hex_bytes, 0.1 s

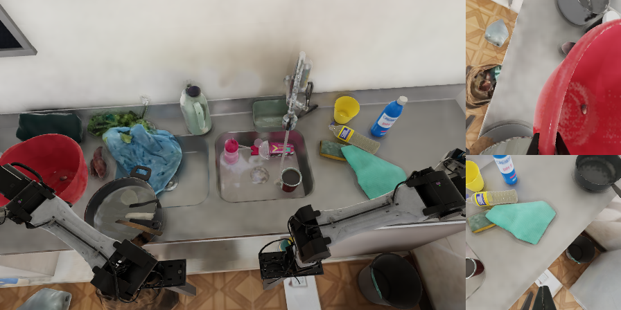R 472 640 274, 42 76 50, 76 0 -65, 0. L -558 708 248, -59 79 16, -31 -41 86, 13. Camera 988, -1 86 51, 100 2 0

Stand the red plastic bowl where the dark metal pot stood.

800800800800800800FFF8587CA89B8358377A7FFF
